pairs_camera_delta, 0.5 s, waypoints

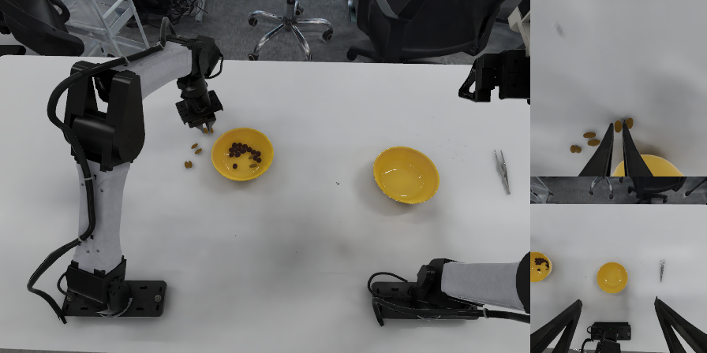R 364 -134 510, 0 -1 100, 100 1 0, 92. L -158 -128 851, 1 47 88, 90 -39 20, 10. Camera 715, -1 -46 -89

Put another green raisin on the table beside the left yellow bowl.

R: position x=+0 y=+0 z=+0 rotation rx=+0.1 ry=+0.0 rz=+0.0 grip=+1 | L: position x=-2 y=+3 z=+3 rotation rx=-0.5 ry=-0.8 rz=-0.2 grip=+5
